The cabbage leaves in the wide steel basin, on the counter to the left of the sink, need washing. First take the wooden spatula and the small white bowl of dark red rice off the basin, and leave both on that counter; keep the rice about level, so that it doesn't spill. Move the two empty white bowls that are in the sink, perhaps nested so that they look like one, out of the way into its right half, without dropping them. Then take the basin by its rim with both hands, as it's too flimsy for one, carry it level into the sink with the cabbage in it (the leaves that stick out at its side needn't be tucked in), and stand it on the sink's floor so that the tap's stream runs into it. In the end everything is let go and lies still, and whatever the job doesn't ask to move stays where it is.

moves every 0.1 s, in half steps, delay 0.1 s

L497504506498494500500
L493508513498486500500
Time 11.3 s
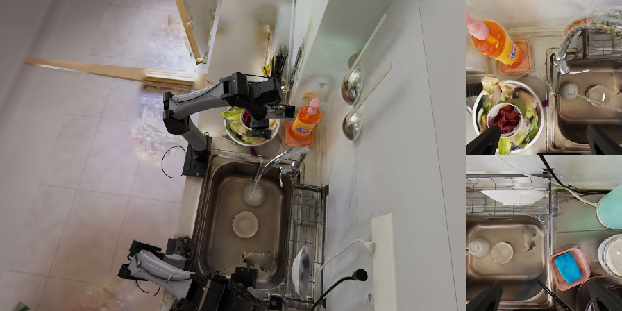C570 R514731223547588493485500401092 L534731357548588495484502401092

L489516524494472501500
L484516534492460499500
L479512545492450497500
L480510549491446495500
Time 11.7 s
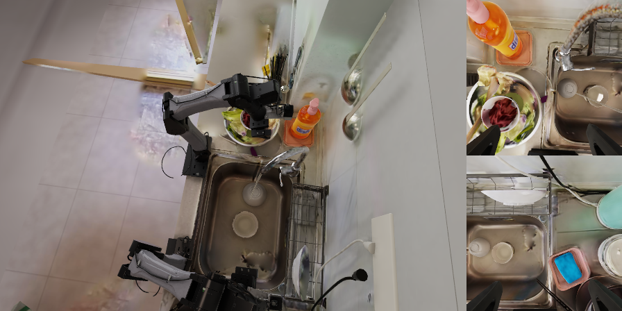C570 R514731223547588493485500401092 L532735360544590497495499400092

L480512551491442495500
L480516551491442495500
L482516551492440497500
L482516551492440497500
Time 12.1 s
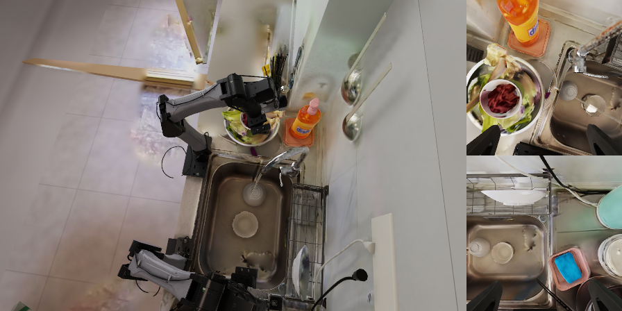C570 R514731223547588493485500401092 L528739366542590504522494403092

L482514551493440495500
L480516551494440497500
L478516551494440497500
L478514553494440497500
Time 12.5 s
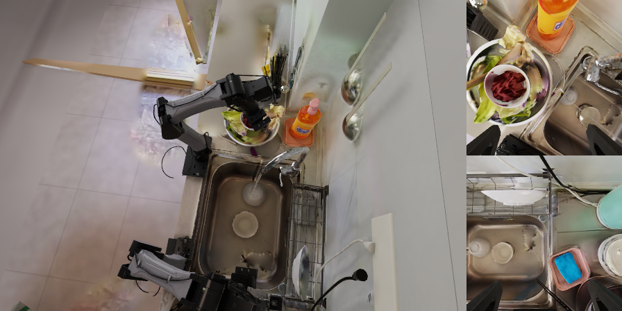C570 R514731223547588493485500401092 L525744373538592511548491413092

L476518553494440497495
L476518551494442497495
L476518549494442497500
L476516549494442497500
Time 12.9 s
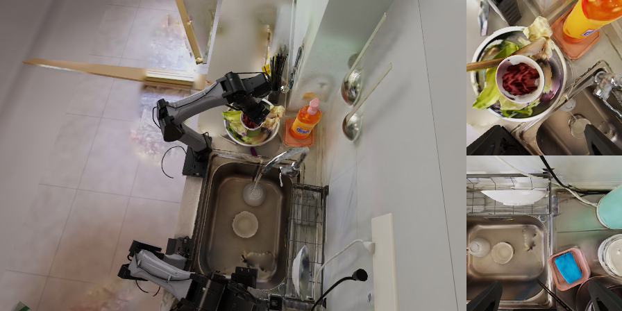C570 R514731223547588493485500401092 L521748381532593516571488430088

L476518549496442497500
L476520549496442498500
L476522549494442501500
L476522551494442501500
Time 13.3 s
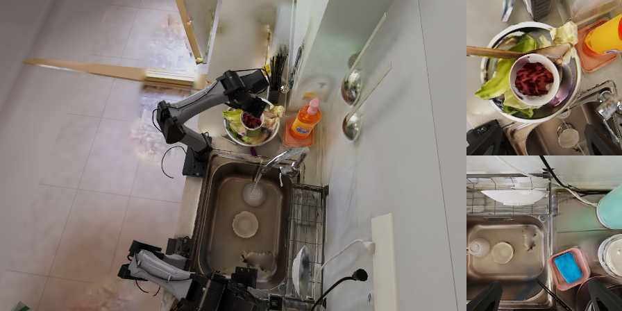C570 R514731223547588493485500401092 L518752387527594520587485453088

L476526551492442503500
L474530551493442505500
L474530549493442505500
L474530549493442505500
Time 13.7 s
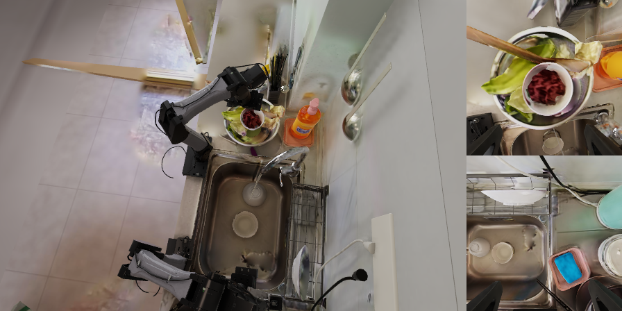C570 R514731223547588493485500401092 L514756394520596522597485479088

L473530547493442505500
L471530548493442505500
L471532546493442507495
L469532546493442507495
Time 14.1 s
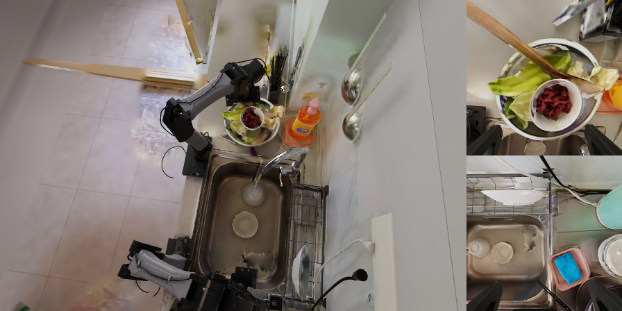C570 R514731223547588493485500401092 L511760401513597521599486507086

L469532546493442507500
L467530546493442507500
L467530546491442507500
L469528546491442507500
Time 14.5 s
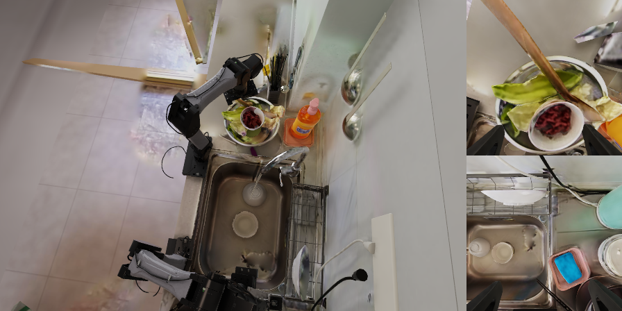C570 R514731223547588493485500401092 L507766409504599517592490538083

L471526546493442507500
L473518546495444507500
L475512547497444506500
L477508543497448504500
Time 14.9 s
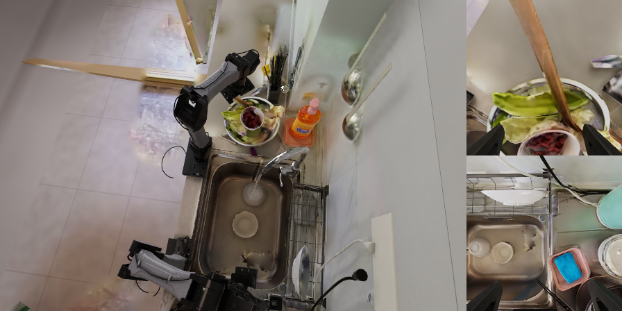C570 R514731223547588493485500401092 L503771414498599511580495560083

L478506535497458506500
L481504526497464506500
L483502524497470506500
L482502520497472506500
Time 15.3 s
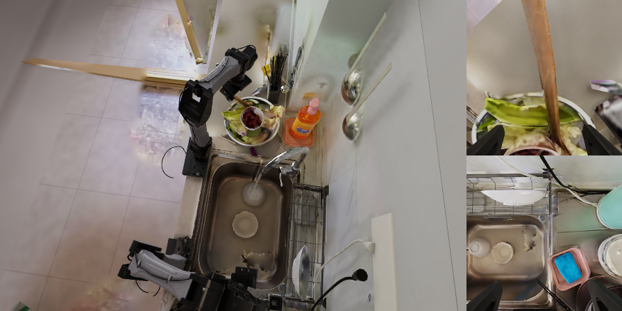C570 R514731223547588493485500401092 L501774420495600508567498574083

L482502516497474506500
L483500512497478506500
L483500512497480504500
L483500512497480506500
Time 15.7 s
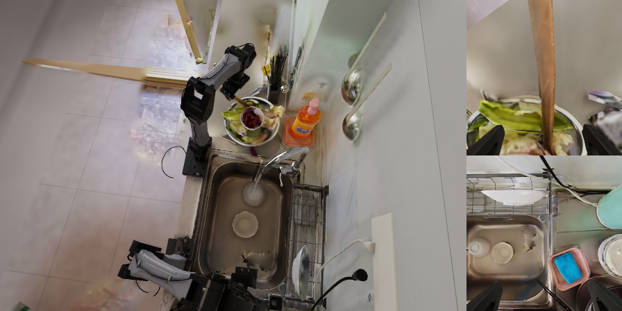C570 R514731223547588493485500401092 L500775422493600506559499581083

L485498510497484504500
L489496505497488504500
L490494503497492504500
L492494501497494504500
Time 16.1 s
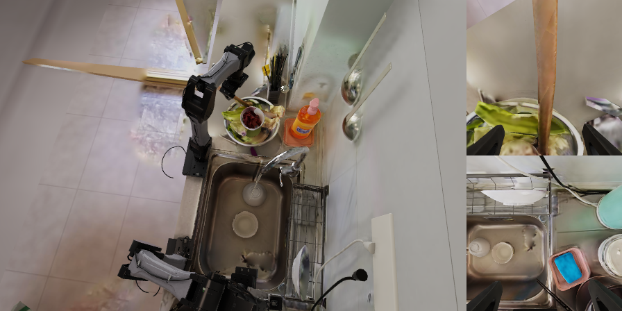C570 R514731223547588493485500401092 L499776424493600505554499584083

L492494499497494504500
L490494497497494504500
L490494497497496504500
L490494497497496504500
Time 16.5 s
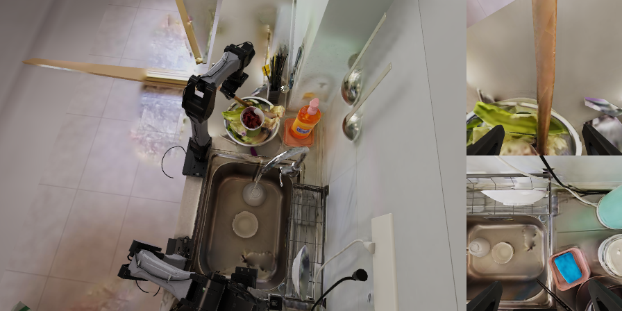C570 R514731223547588493485500401092 L499776424493600505553499585083

L490494497497496504500
L490494497497496504500
L490494497497496504500
L490494497497496504500
L492496497497496504500
L491498493497498506500
L491500491497498506500
L491500491497500504500
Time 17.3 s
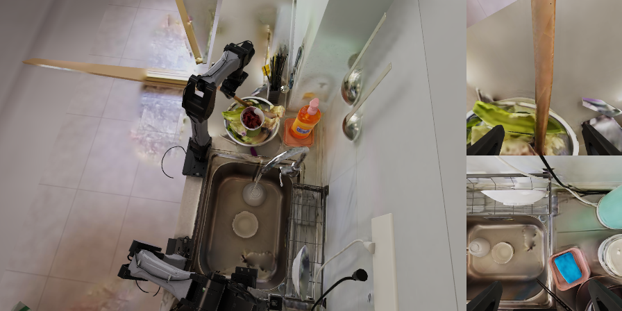C570 R514731223547588493485500401092 L499775424493600505552499585083

L491500493497500504500
L491500493497500504500
L491500493497500504500
L491500493497500504500
L493500493497500504500
L493500493497500504500
L493500495
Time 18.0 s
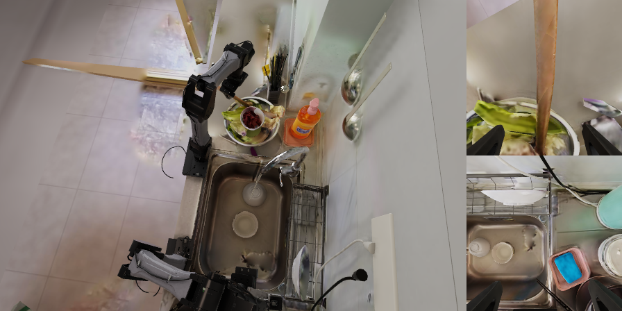C570 R514731223547588493485500401092 L499775424493600505552500586083

L494500497
L494500497
L496500497
L496516497
L494532499
L494556499498502504500
L494578501
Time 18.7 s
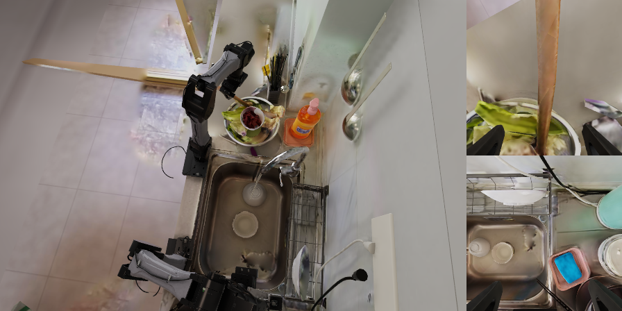C570 R514731223547588493485500401092 L498777424492600504552501586083

L497586506500504502500
L499586512504506502500
L502572516506506499500
L502560516506506499500
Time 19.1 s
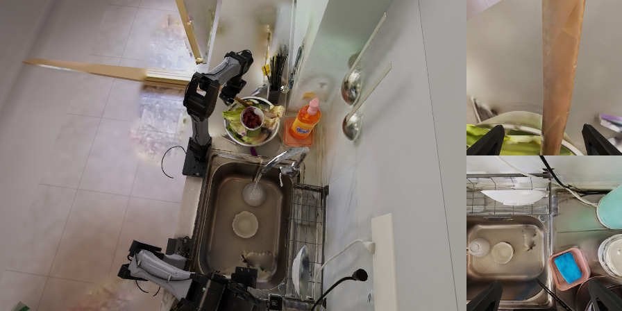C570 R514731223547588493485500401092 L497789422490600501551504586083

L502540514506506499460
L501526510506506499460
L500518504504506500460
L498514500502506500460
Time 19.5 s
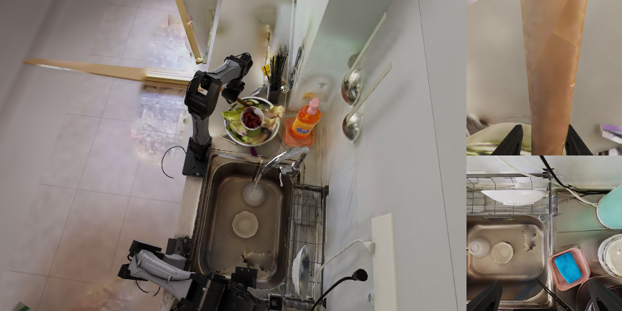C570 R514731223547588493485500401092 L498793424491600503551502586039

L498514496500506502466
L496514497500506502470
L496514497500506502470
L496514497500506502470
L502498504
L510482513
L515448520
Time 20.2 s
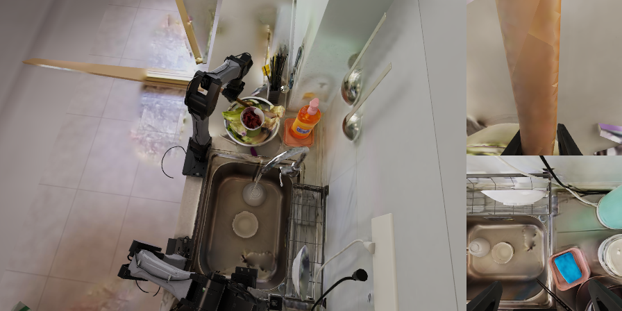C570 R514731223547588493485500401092 L498793425491600504552501586031

L517414524
L510410513
L500428496495504505490
L490466481489504507490
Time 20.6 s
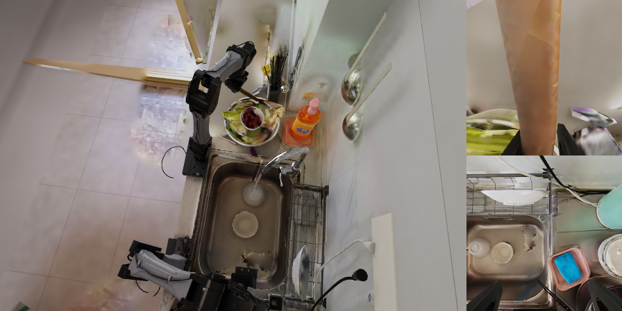C570 R514731223547588493485500401092 L502782432494599509552496585031

L487486477489504509490
L490494483491504507490
L495494489495504505490
L497494492
